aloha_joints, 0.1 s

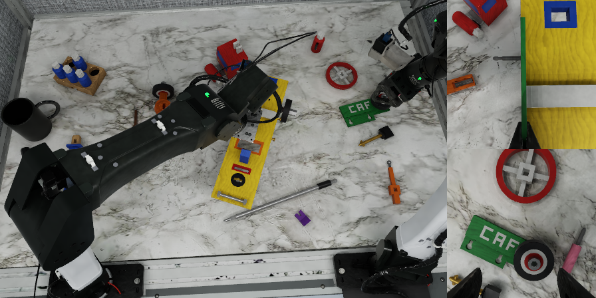R joints -18 112 85 -53 -17 -55, 404 -379 80, 25 23 -94, 63 -77 -2, 73. L joints -51 105 84 -43 -15 -27, 315 -13 135, 46 -17 -87, -35 -94 0, 4. Camera -24 27 790, 38 -1 -93, -5 -100 -1
[-0.883, 1.836, 1.471, -0.745, -0.261, -0.466, 0.04, -0.310, 1.948, 1.492, -0.928, -0.304, -0.961, 0.81]

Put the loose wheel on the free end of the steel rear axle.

[-0.883, 1.836, 1.471, -0.744, -0.260, -0.466, 0.00, -0.334, 1.983, 1.509, -0.937, -0.219, -0.954, 0.81]
